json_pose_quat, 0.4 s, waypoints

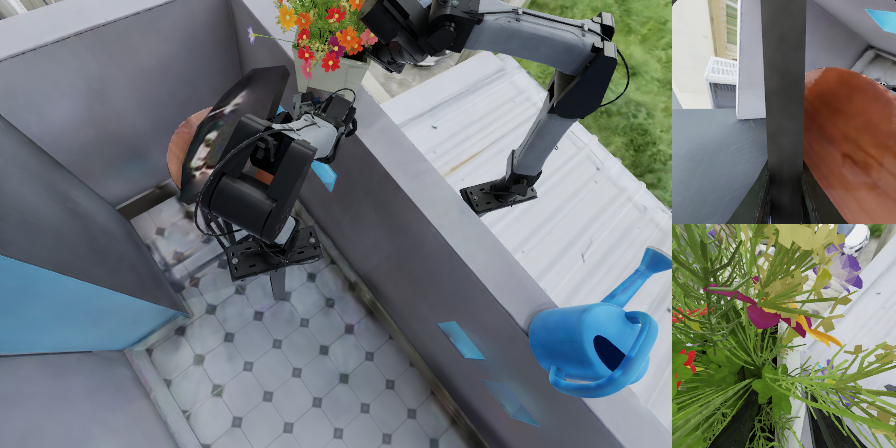R 325 17 245, 73 0 -68, -38 -83 -41, 43. L 255 272 115, 69 57 -45, -20 -45 -87, 26. Camera -199 342 769, 28 -23 -93, -30 -94 15
{"right": {"position": [0.325, 0.017, 0.245], "rotation": [0.119, -0.876, 0.269, -0.382], "gripper": 0.043}, "left": {"position": [0.255, 0.272, 0.115], "rotation": [0.446, -0.805, 0.276, -0.275], "gripper": 0.026}}

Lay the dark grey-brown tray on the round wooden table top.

{"right": {"gripper": 0.044}, "left": {"position": [0.244, 0.283, 0.104], "rotation": [0.473, -0.793, 0.290, -0.253], "gripper": 0.000}}
